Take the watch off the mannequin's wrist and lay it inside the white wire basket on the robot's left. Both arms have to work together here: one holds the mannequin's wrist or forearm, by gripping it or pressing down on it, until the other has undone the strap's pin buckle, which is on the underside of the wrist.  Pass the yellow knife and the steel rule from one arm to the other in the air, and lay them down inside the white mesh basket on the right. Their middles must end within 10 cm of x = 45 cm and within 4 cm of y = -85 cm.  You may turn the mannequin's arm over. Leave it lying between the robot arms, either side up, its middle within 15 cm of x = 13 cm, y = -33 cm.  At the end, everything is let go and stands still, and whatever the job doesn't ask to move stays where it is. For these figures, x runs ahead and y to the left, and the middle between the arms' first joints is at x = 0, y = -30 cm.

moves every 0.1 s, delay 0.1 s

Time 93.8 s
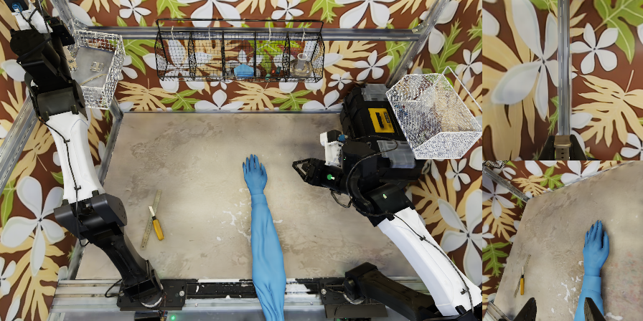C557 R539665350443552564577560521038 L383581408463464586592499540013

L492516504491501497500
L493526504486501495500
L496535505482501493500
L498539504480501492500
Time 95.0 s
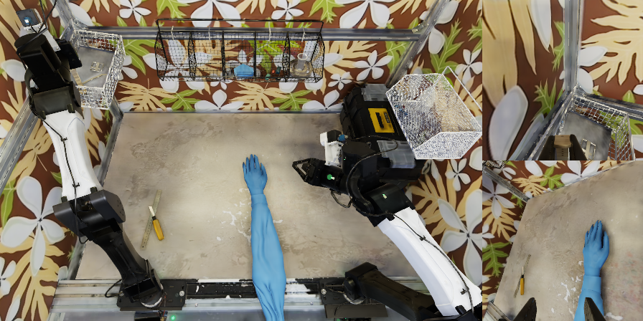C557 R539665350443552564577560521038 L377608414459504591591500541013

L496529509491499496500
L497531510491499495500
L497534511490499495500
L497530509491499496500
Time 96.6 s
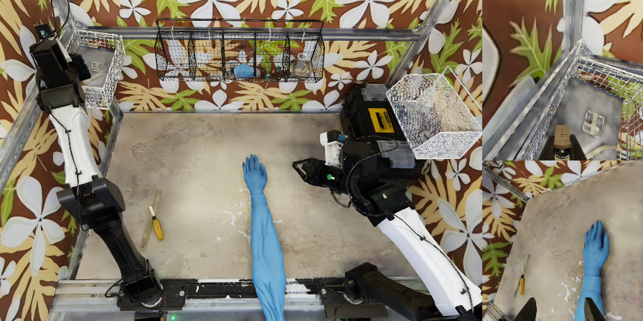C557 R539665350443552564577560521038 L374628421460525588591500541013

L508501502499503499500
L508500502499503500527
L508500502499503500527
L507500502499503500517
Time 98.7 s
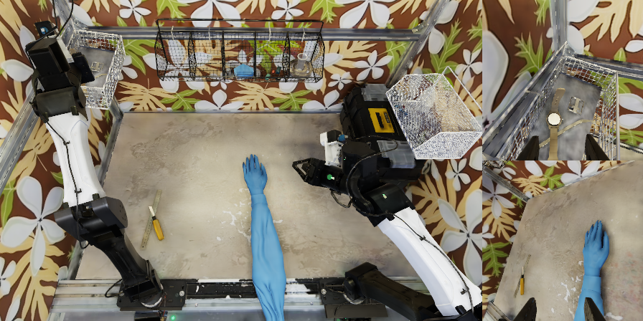C557 R539665350443552564577560521038 L385619407463527589593501538039

L522493456493501496500
L524494453492501495500
L522496455493501495500
L521504454491500494500
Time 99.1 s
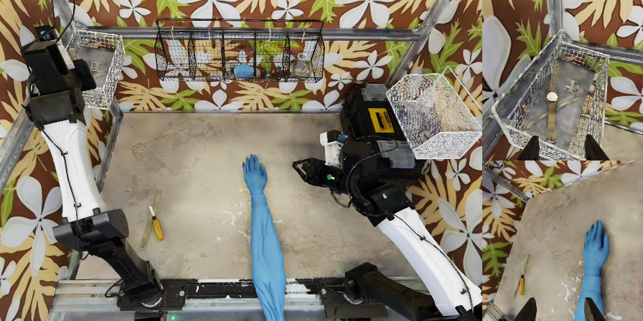C557 R539665350443552564577560521038 L391618397465535587593501537039

L519511453489498493500
L517519456487497493500
L515527457484496492500
L513532458483495492500
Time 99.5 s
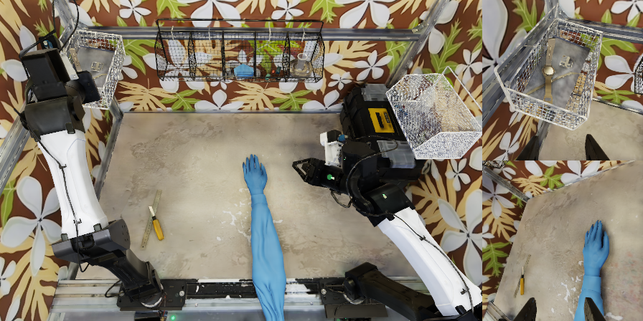C557 R539665350443552564577560521038 L397621387468546583594500535039

L510531459484494492500
L511532458484493493500
L512530457485493493500
L513530456485493494500
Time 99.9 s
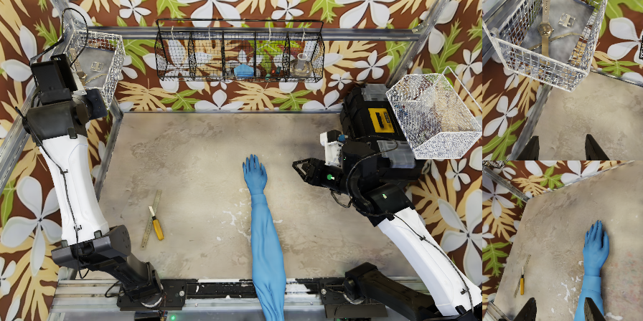C557 R539665350443552564577560521038 L401632378471562573593499537039

L512531457486493494500
L512532458486494494500
L513534460486494494500
L508521469491495496500
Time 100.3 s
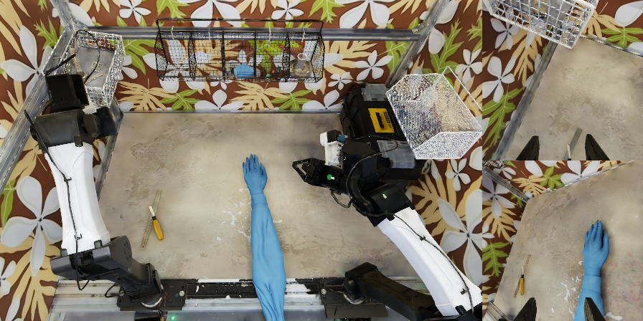C557 R539665350443552564577560521038 L406644369474575561592499540039

L509522470492495497500
L510524469492495497500
L513530466489495496500
L509519473493495497500
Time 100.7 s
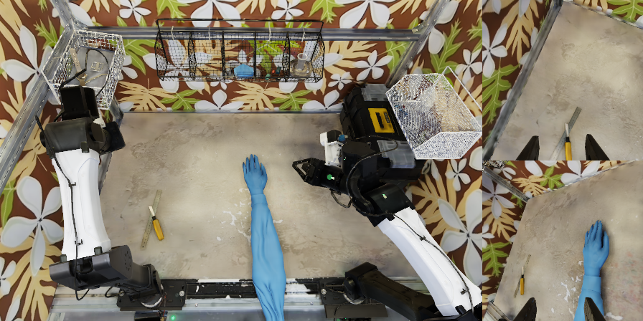C557 R539665350443552564577560521038 L410654362478583552591499540039

L508520473492495497500
L509525470491495497500
L512532465489495496500
L508522471492495497500
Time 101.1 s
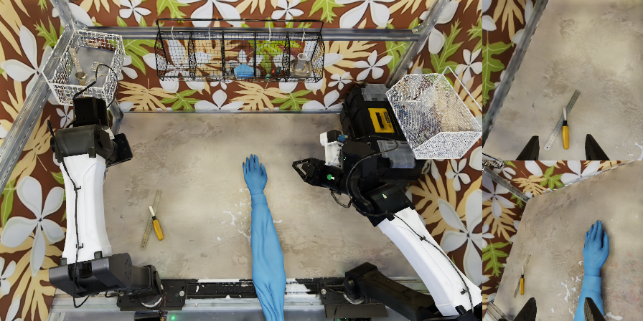C557 R539665350443552564577560521038 L414662356482589543591499541039

L508521472492495497500
L510523472492496497500
L514532467489496496500
L510523472492496497500
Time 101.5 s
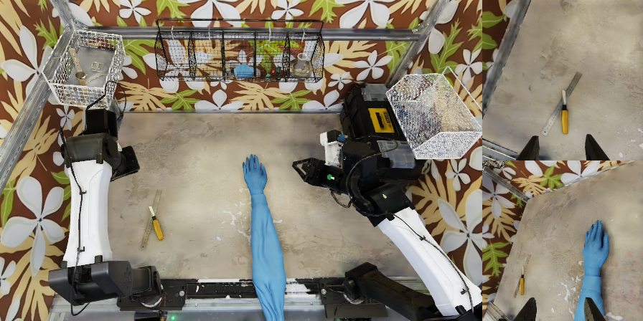C557 R539665350443552564577560521038 L418671350485593533590500543039

L509524474492496496500
L509527474492496496500
L511535471490496495500
L509524479493497496500
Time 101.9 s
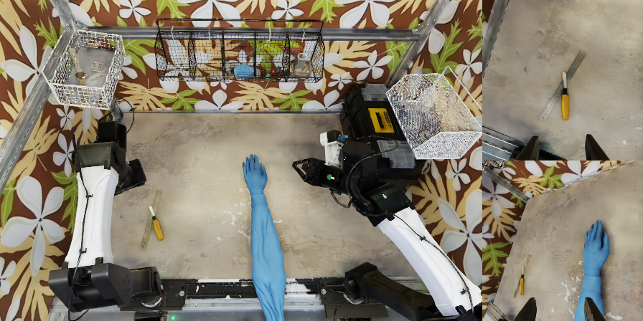C557 R539665350443552564577560521038 L421680344487596524590501544039

L506524483494497496500
L504528485495497496500
L504539482492497495500
L503528485495497497500
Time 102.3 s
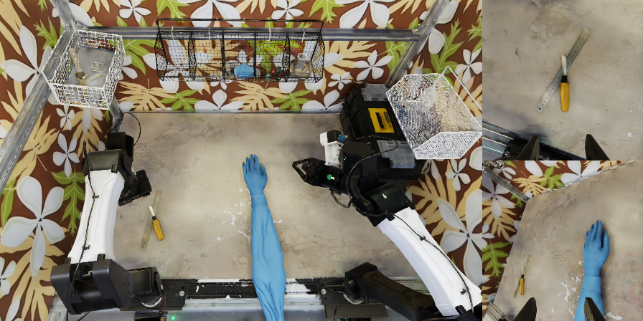C557 R539665350443552564577560521038 L423690340492599515590501544039

L500527490496497497500
L497531493496497497500
L496538491494497497500
L496531491495498498500
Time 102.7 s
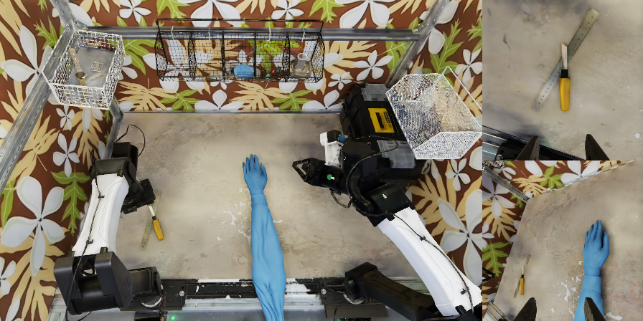C557 R539665350443552564577560521038 L424702336496600507589500545039

L496526494496498498500
L496522495497498498500
L496522493496498498500
L497521491495499499500
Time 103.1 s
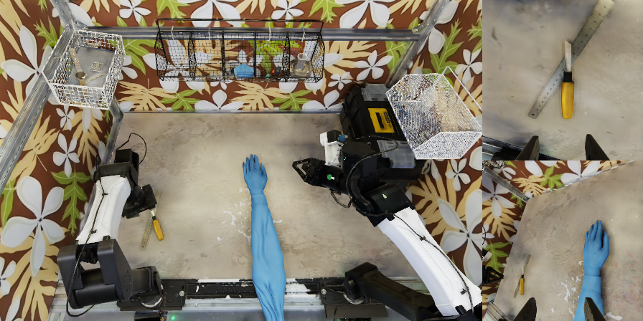C557 R539665350443552564577560521038 L424710336498600503589500546039

L497517491496499499500
L497514491496499499500
L497513491496498499500
L498512491496498499500
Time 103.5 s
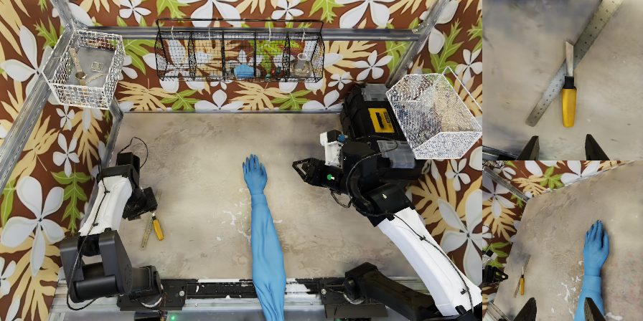C557 R539665350443552564577560521038 L423715336499600502589500545039

L498512489496499499500
L498512489496499499500
L498509489496498499500
L498506489496498500500
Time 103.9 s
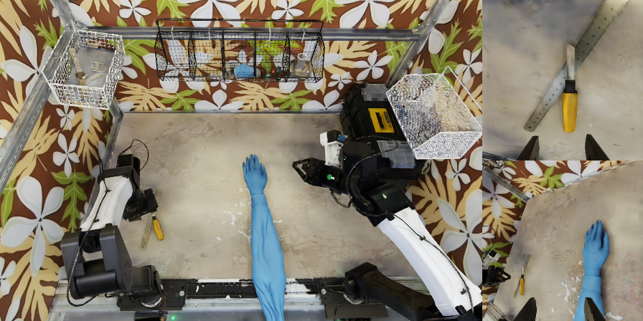C557 R539665350443552564577560521038 L423718336500600501589499545039

L498503489497498500500
L498503489497498500500
L499503488497498500500
L499503488496498500500
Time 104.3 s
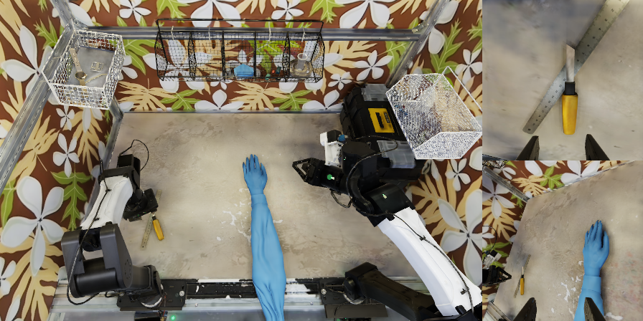C557 R539665350443552564577560521038 L423719336500600501589499545039

L499501490497499500500
L499499493
L499499494
L500499495
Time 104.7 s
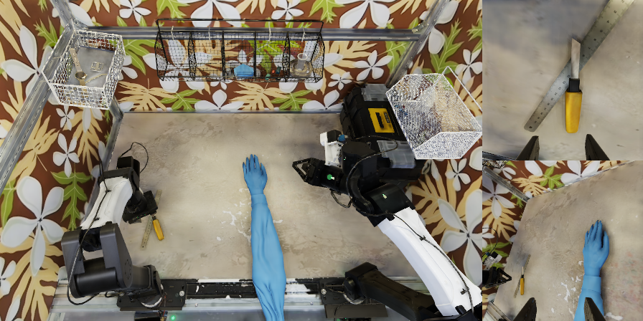C557 R539665350443552564577560521038 L423720334501600498589500546039

L500498498
L500498499
hold
hold
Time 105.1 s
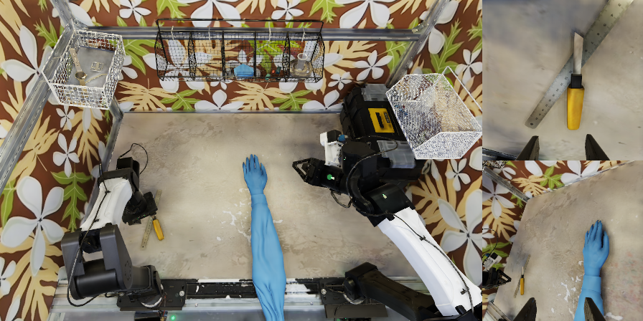C557 R539665350443552564577560521038 L423719333501600497589500546039

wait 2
L504513505
L506524507
L508531510500501500500
L508530513
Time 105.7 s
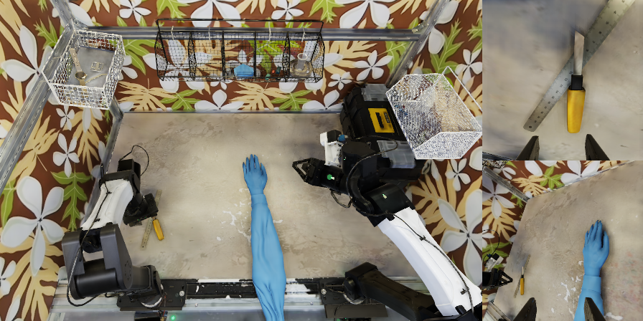C557 R539665350443552564577560521038 L423722333501600497589500546039

L506526514
L504522513
L503519511
L503517509
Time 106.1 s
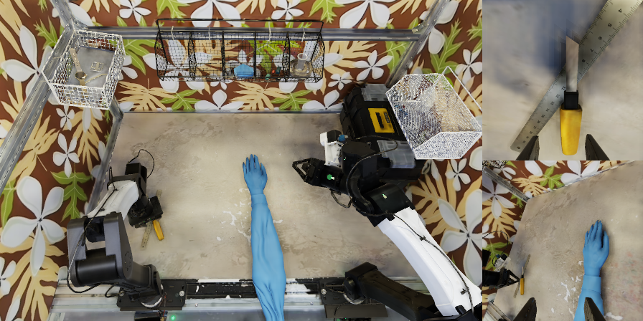C557 R539665350443552564577560521038 L425729334501600496589500545039

L503515508
L503515506
L502515505
L502515504
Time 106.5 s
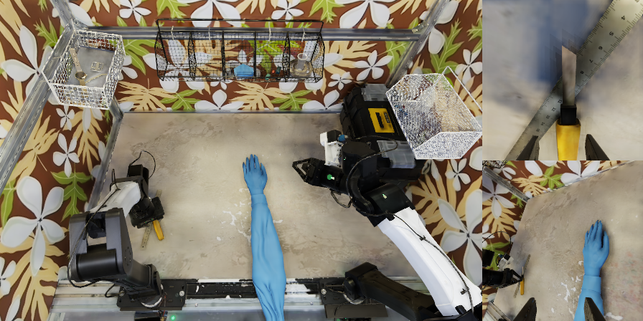C557 R539665350443552564577560521038 L425733335501600497589500545039

L502512504
L502509504
L502507504
L502506503
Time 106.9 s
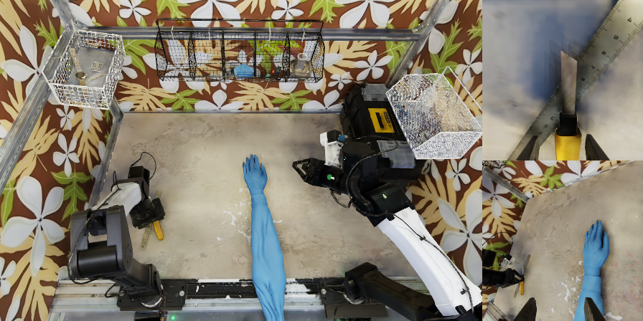C557 R539665350443552564577560521038 L425735336501600498589500545039

L502506502
L502505501499500500494
L501503501500500500494
L501502501500500500489
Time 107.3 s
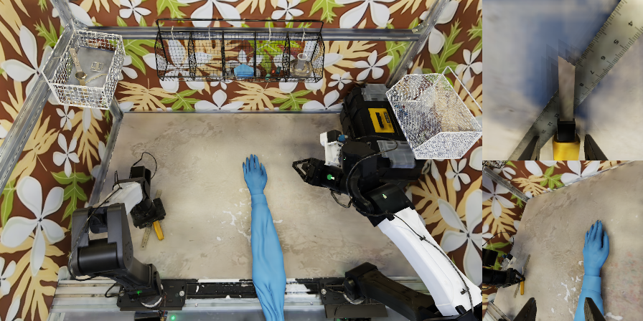C557 R539665350443552564577560521038 L425736336501600498589501545036

L501502500500501500489
L502501500500501499489
L503501500500501499489
L503501500500501498489
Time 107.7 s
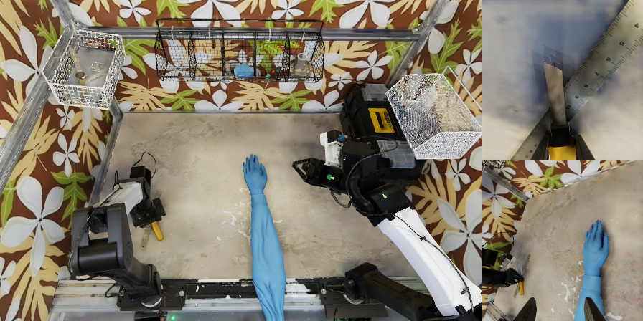C557 R539665350443552564577560521038 L425736336499600497589502546022

L503501500500501498489
L503501500500500499494
L503501500500500499494
L502501499500500499494
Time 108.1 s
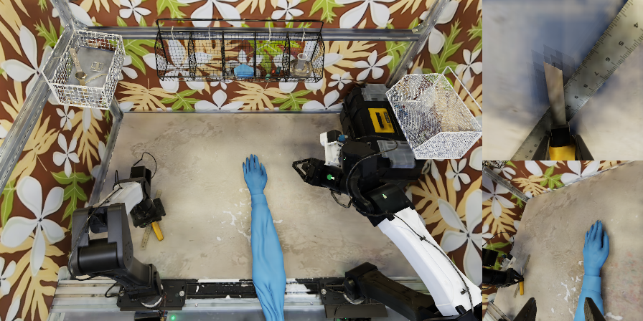C557 R539665350443552564577560521038 L425736336499600497589502545021

L502501499500500499504
L502501499
L502501499
L502501500
L502501500
L502501499
L502501499
L502501499
L502501499
L502501499
L502501499
L502501499
R485499501 L502494499
R470499502 L502487499
R462498504 L502483500
R462492508503503501500 L502468501
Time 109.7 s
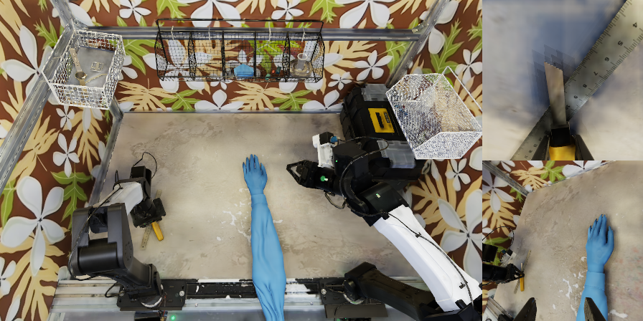C557 R533668349441555560577560521038 L425736336500600497589501545021

R464483513505505502500 L499454502
R464480514506506503500 L496444504502500502500
R463480514506506504500 L503443505504501500500
R462483513506506504500 L511448502503503498500
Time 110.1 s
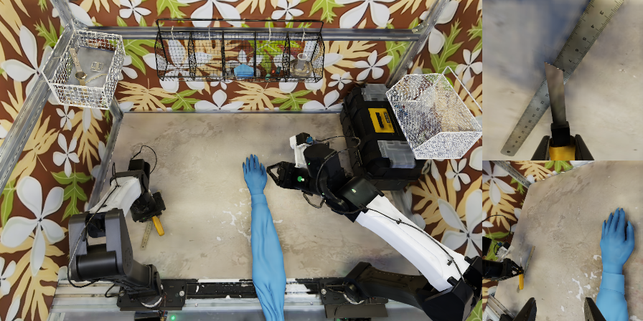C557 R520669349442557558578558522038 L427726338503600499590497544021

R462483513505505504500 L517452501502504497500
R475482512505505504500 L523456505504505495500
R488482511505505504500 L527459508506505493500
R498482508505505504500 L529461510507505492500
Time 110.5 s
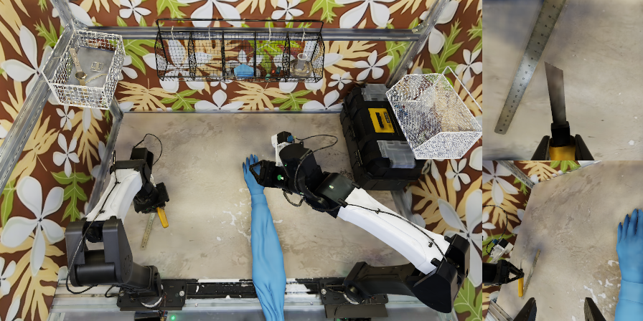C557 R510670350442556559579558522038 L435716342510599501592490538021

R498483507504504504500 L530461512508505491500
R498483505504503504500 L531460515510505491500
R497483505504502504500 L531462515510505491500
R497486504504501503500 L532462515510505491500
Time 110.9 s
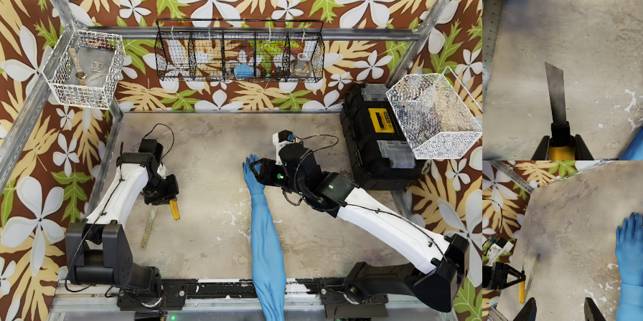C557 R510668352443555562579558520038 L447708346521597506593478529021

R498491502502501502500 L532462516510504490500
R499497501 L532462518510504490500
L532464519509504490500
L532465519509505490500
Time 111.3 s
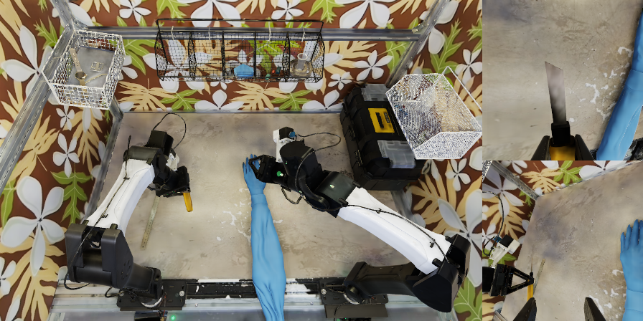C557 R509665352443552564577560521038 L457701350532594511592467521021

L532465520509505490500
L532464521511505489500
L533462523512505489500
L534462524512505489500
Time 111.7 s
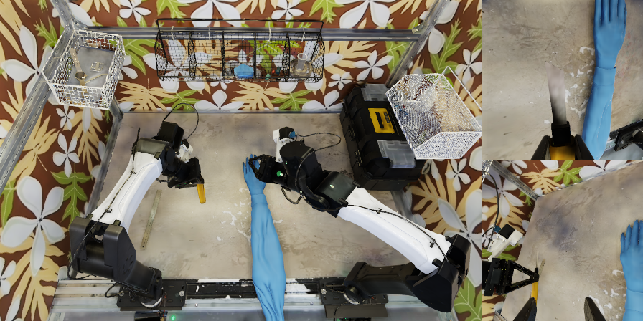C557 R509665352443552564577560521038 L470693354544589513588454510021

L535462525512505489500
L535461525513505488500
L534461525513505488500
L534459525513505487500
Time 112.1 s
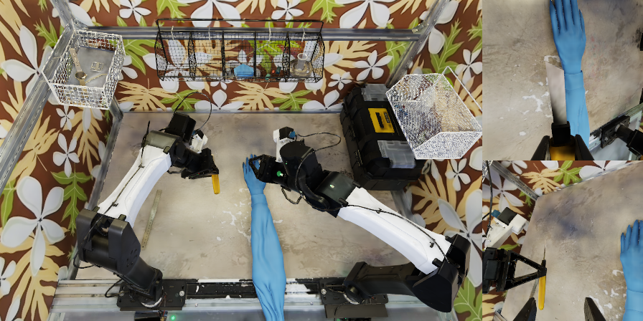C557 R509665352443552564577560521038 L483686360555582515583444500021

L535458526513505487500
L533460524513505488500
L523465520511503491500
L519467518511502492500
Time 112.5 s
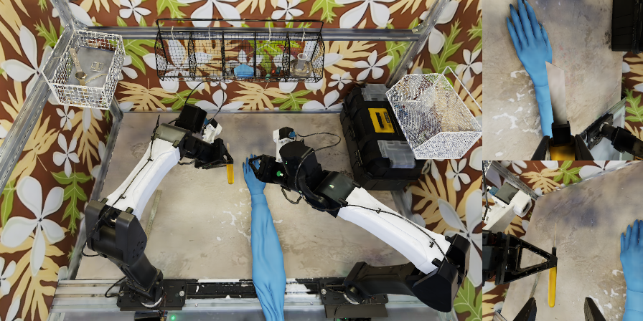C557 R509665353443552564578560521038 L494680365565574516576435491021

L515469517510502492500
L515469516510502493500
L514471515510501493500
L511472514510501494500
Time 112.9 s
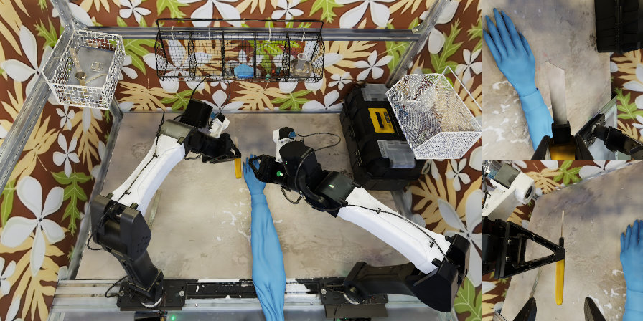C557 R509665353443552564578560521038 L500676368570570515571431486021

L509473513509500495500
L507473513509500495500
L507474513509500495500
L506475512509500496500
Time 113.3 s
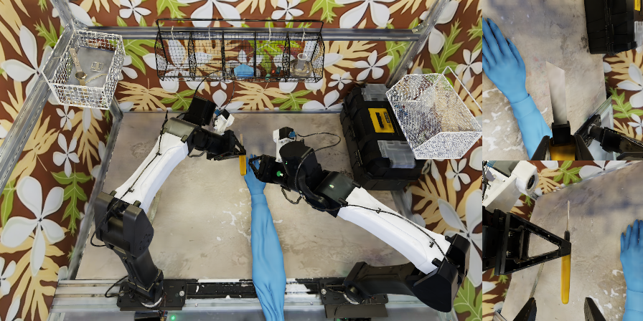C557 R509665353443552564578560521038 L503674369573567515568429483021

L506475512509500496500
L504476511508499496500
L501477510508498497500
L500478509507498497500
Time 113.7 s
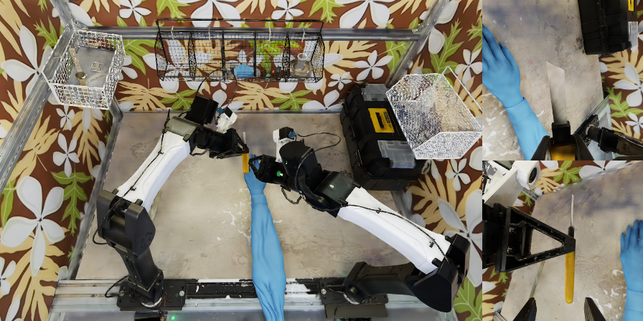C557 R509665353443552564578560521038 L505673370575565515567428481021

L499479509507498498500
L499479509507498498500
L499479509508498498500
L498482507507498499500
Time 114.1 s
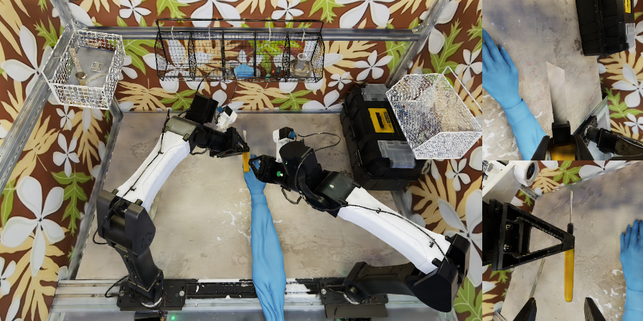C557 R509665352443552564578560521038 L505671371575564516566427480021

L498489505505499499500
L497492503503499500500
L497494502
L497496501
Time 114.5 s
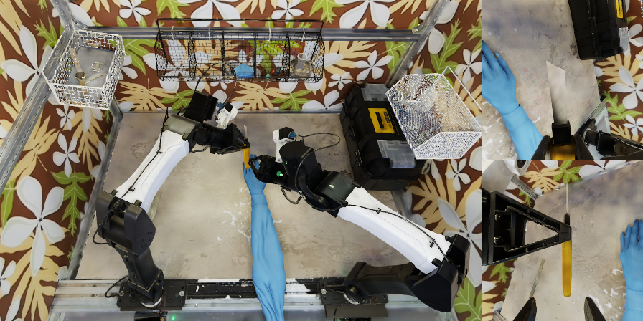C557 R509665352443552564578560521038 L506668372576562518565427477021

L497498500
L498499499
L498499499
L498498499
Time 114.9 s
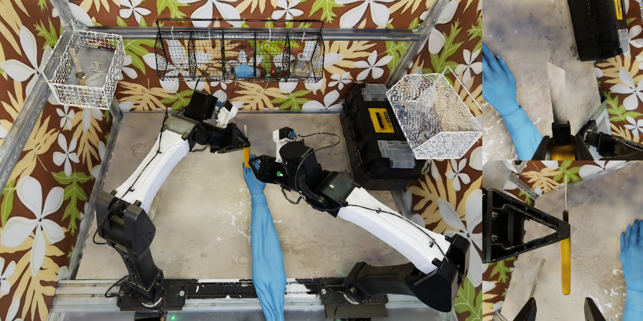C557 R509665352443552564578560521038 L506668372576562519565428477021

L499498499
L499498498
L499498499
L499499499
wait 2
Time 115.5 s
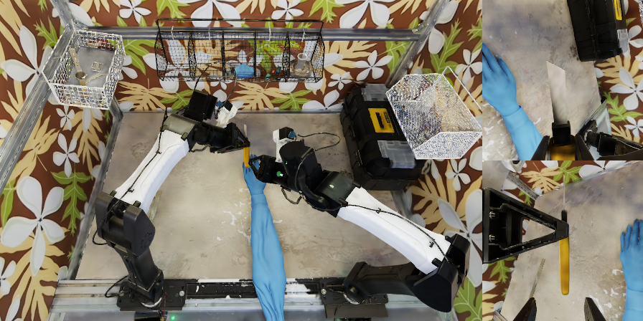C557 R509665352443552564578560521038 L506668372576562520565428477021

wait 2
R495505505
R490511510
R487514513
R487511514
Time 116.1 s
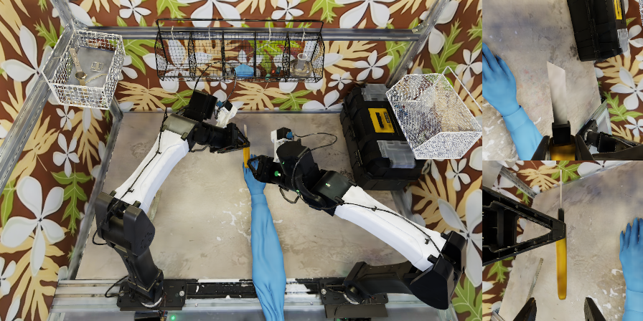C557 R508668354444554563578559520038 L506668372576562519565428476021

R489506512502500502500
R492501508503500503500
R493500507503500503500
R493501507503500502500
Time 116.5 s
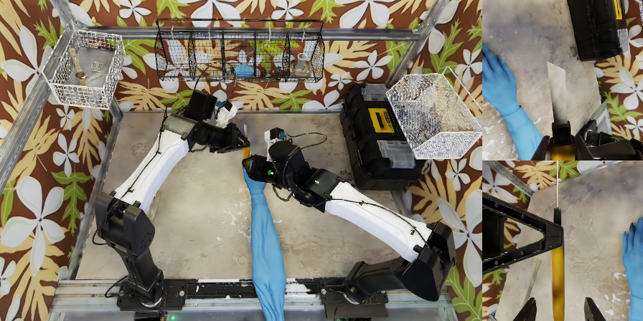C557 R505671356444554563578559520038 L506668372576562519565428477021

R493505507
R493508507
R495506507
R495505507
